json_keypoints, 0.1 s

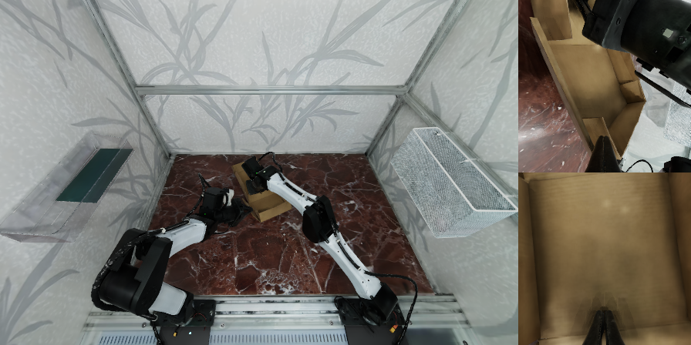R 499 73 16, 42 14 -89, 30 -95 0, 0. L 331 95 102, 43 -75 -50, 21 -46 86, 0. Camera -49 60 798, 64 0 -77, -1 -100 0
{"right": {"points": [447.5, 56.0, 123.8, 495.5, 82.2, 16.5, 501.5, 63.2, 16.4]}, "left": {"points": [279.4, 184.4, 162.7, 333.3, 90.0, 110.9, 329.2, 99.3, 93.6]}}

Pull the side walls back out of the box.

{"right": {"points": [446.4, 54.8, 116.9, 492.6, 79.8, 8.5, 498.7, 60.7, 8.6]}, "left": {"points": [261.3, 179.2, 139.5, 316.8, 86.2, 86.9, 312.6, 95.6, 69.7]}}
